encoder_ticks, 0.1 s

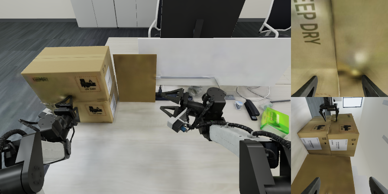R joints 2 104 61 43 -70 -91, 426 -55 244, 30 95 0, 0 0 100, 75. L joints 21 106 42 64 18 -89, 476 356 169, 100 6 -1, 1 -1 100, 74. Camera 4 -4 693, 71 3 -71, 3 -100 -1
2075,3229,2736,2533,1247,1017,75,2286,3259,2526,2778,2249,1031,74

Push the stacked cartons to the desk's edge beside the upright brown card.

2066,3230,2737,2526,1249,1022,75,2261,3322,2624,2745,2235,1026,75
